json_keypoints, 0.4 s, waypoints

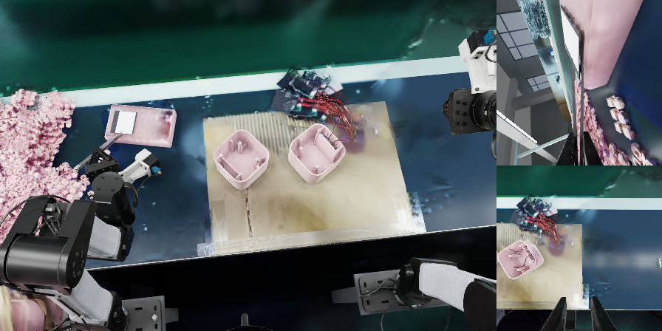R 279 -351 305, 47 1 -88, 1 -100 -1, 26. L 359 328 55, 89 34 -30, -34 7 -94, 10. Camera 1 29 958, 31 -3 -95, -11 -99 0
{"right": {"points": [223.2, -352.2, 411.1, 279.1, -327.8, 305.3, 279.5, -373.3, 304.8]}, "left": {"points": [252.0, 287.3, 91.1, 353.8, 329.3, 41.1, 363.9, 327.3, 68.8]}}

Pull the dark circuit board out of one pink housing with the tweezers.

{"right": {"points": [223.8, -352.2, 412.0, 279.6, -327.8, 306.1, 279.9, -373.5, 305.6]}, "left": {"points": [215.2, 275.4, 146.6, 312.7, 311.7, 85.9, 321.2, 313.6, 103.9]}}
